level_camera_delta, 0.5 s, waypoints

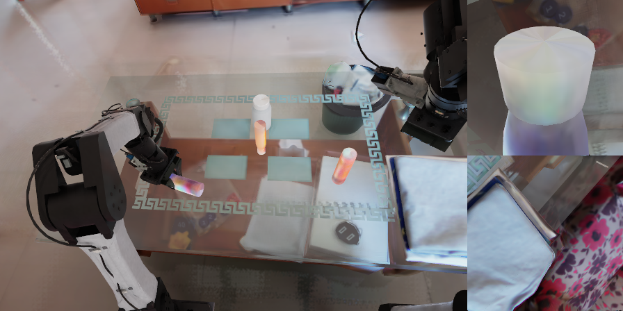R 316 404 312, 44 82 36, 55 -57 61, 80. L -241 680 355, 23 97 -10, 39 0 92, 35. Camera 700, -9 84 53, 99 11 0

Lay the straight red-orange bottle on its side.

R500500500500500500501 L501499500500500500539
